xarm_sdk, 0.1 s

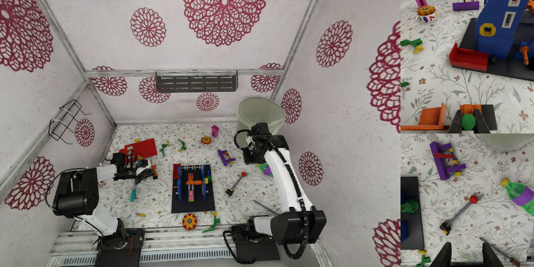R 270 -303 233, 31 -1 -95, 0 -100 1, 36. L 303 200 74, 24 -83 -50, -97 -24 -6, 11. Camera -116 -46 884, 65 -3 -76, -4 -100 0
right.set_servo_cartesian([270.4, -303.3, 233.0, 179.7, -17.9, 0.0])
right.set_gripper_position(319)
left.set_servo_cartesian([302.6, 200.0, 74.2, -172.9, -59.8, -82.1])
left.set_gripper_position(102)

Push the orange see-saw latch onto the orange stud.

right.set_servo_cartesian([270.4, -303.4, 232.9, 179.7, -17.9, 0.0])
right.set_gripper_position(324)
left.set_servo_cartesian([303.8, 199.2, 77.2, -172.0, -60.0, -83.0])
left.set_gripper_position(0)
